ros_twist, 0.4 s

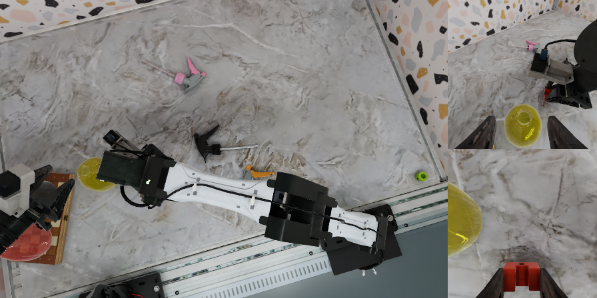R 307 176 39, 39 27 -88, 54 -84 -2, 36. L 291 311 187, 62 -64 -44, -71 -70 1, 53. Camera 155 0 764, 17 -4 -98, -27 -96 0

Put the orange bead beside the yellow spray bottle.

right_twist: {linear: {x: 0.000, y: 0.001, z: 0.002}, angular: {x: 0.00, y: 0.00, z: 0.00}}
right_gripper: {position: 0.029}
left_twist: {linear: {x: 0.000, y: 0.000, z: 0.000}, angular: {x: 0.00, y: 0.00, z: 0.00}}
left_gripper: {position: 0.053}
